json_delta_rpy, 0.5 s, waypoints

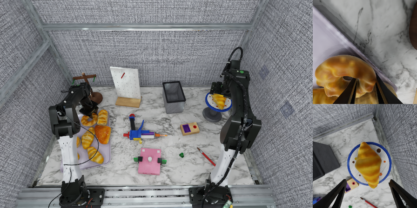R 460 -416 226, 40 -14 -90, -34 -94 0, 93. L 471 366 20, 1 -1 -100, 87 -50 1, 35. Camera -128 -44 878, 63 -1 -78, -1 -100 0

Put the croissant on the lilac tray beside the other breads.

{"right": {"position": {"x": -0.4, "y": 0.1, "z": -0.3}, "rotation": {"roll": 0.1, "pitch": 0.4, "yaw": 0.0}}, "left": {"position": {"x": -9.2, "y": -2.2, "z": 28.7}, "rotation": {"roll": 0.2, "pitch": -0.3, "yaw": -0.5}, "grip": 0.00}}
